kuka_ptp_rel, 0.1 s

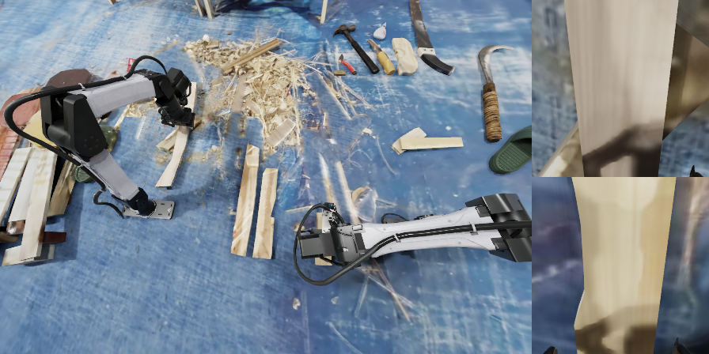R joints 102 107 74 -61 3 101, -61 -175 45, 5 -6 -100, 3 -100 6, 64. L joints -18 110 81 -60 -10 -20, 349 411 61, 8 17 -98, 4 -98 -17, 71. Camera -80 -6 716, 32 7 -94, 9 -100 -4

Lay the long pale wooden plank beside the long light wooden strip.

R: PTP_REL {A1 -0.80, A2 -1.05, A3 0.55, A4 -1.99, A5 -0.04, A6 -0.18}
R: GRIP(65.2)
L: PTP_REL {A1 0.10, A2 -0.13, A3 -0.12, A4 0.17, A5 0.17, A6 0.05}
L: GRIP(71.3)
